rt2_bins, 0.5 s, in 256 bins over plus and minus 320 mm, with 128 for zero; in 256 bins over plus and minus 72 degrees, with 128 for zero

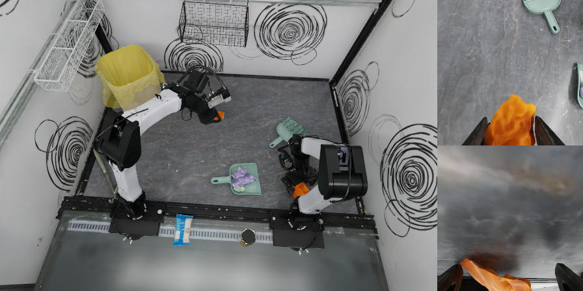R 133 -337 18, -33 -23 -92, 46 -89 6, 92. L 366 25 166, 23 -54 -81, -91 -42 2, 44. Camera -198 -13 945, 48 2 -88, 6 -100 1

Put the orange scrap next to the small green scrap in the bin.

0 128 128 127 128 128 128 0 149 169 168 113 118 172 255
